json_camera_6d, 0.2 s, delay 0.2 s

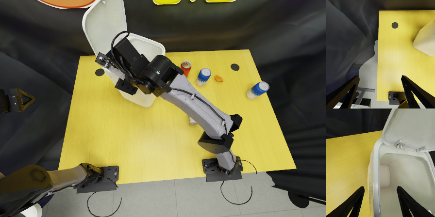R -139 -126 499, -47 -25 85, 44 -90 -2, 70. L -491 -30 431, -8 -14 99, 100 -6 7, 92. Camera 717, 3 -35 -94
{"right": {"position": [-0.139, -0.126, 0.499], "rotation": [-0.764, -0.363, -0.534, 0.440, -0.898, -0.019], "gripper": 0.070}, "left": {"position": [-0.491, -0.030, 0.431], "rotation": [-0.053, -0.988, -0.146, 0.995, -0.064, 0.071], "gripper": 0.092}}

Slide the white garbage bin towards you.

{"right": {"position": [-0.143, -0.113, 0.526], "rotation": [-0.797, -0.382, -0.468, 0.433, -0.901, 0.000], "gripper": 0.070}, "left": {"position": [-0.491, -0.030, 0.431], "rotation": [-0.053, -0.988, -0.146, 0.995, -0.064, 0.071], "gripper": 0.092}}
